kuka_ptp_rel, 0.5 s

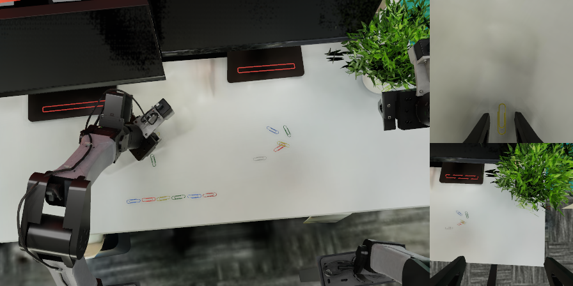R joints -14 77 100 -83 -5 -11, 281 -361 321, 48 -2 -88, -2 -100 2, 92. L joints -16 112 63 -18 20 37, 385 142 14, 26 -42 -87, -85 -53 0, 30. Camera 4 37 1120, 29 -4 -95, -13 -99 0

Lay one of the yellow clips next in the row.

L: PTP_REL {A1 0.05, A2 -0.05, A3 0.00, A4 0.00, A5 0.01, A6 0.06}
L: GRIP(30.1)
